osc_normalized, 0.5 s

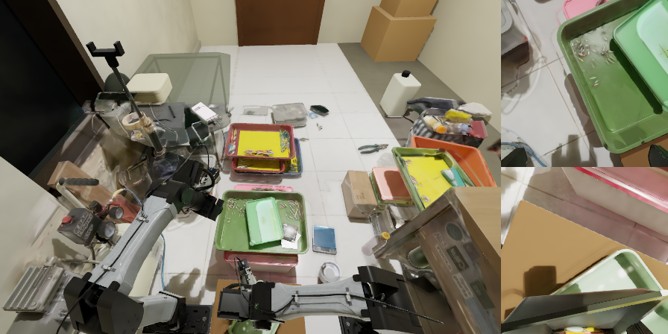R 57 76 256, 28 15 -95, 38 -93 -3, 68. L 305 223 404, 39 -18 -90, -42 -91 0, 91. Camera -69 48 1041, 65 4 -76, 3 -100 -3

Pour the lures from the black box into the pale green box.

[-0.077, -0.032, -0.030, 0.155, -0.443, 0.005, -0.38, 0.000, 0.000, 0.000, 0.000, 0.000, 0.000, -0.99]
